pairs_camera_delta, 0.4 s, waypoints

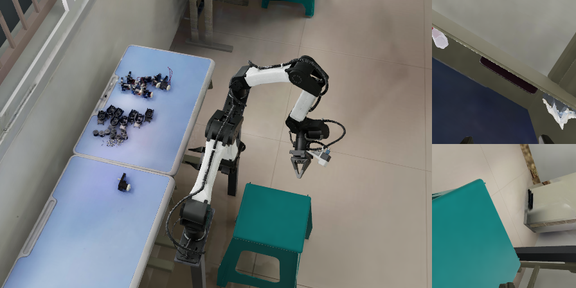R 321 120 1867, -13 98 -17, -47 -21 -86, 0. L -102 48 1905, -89 -19 41, -24 97 -7, 46. Camera 1605, 0 -59 -81

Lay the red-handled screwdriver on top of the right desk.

R: position x=+0 y=+0 z=+0 | L: position x=+12 y=-28 z=+43 rotation rx=+32.5 ry=+11.1 rz=-9.2
